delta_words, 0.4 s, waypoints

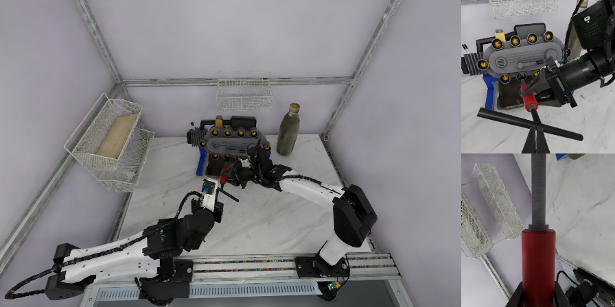R -29 668 427, -87 46 17, 37 84 -40, 24. L -49 580 308, 31 25 91, 94 2 -33, 0. Camera 881, 0 77 64, 100 0 0

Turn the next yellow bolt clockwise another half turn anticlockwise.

R right 2 down 2 away 10 tipnear 1 close 24 L right 0 tipaway 0
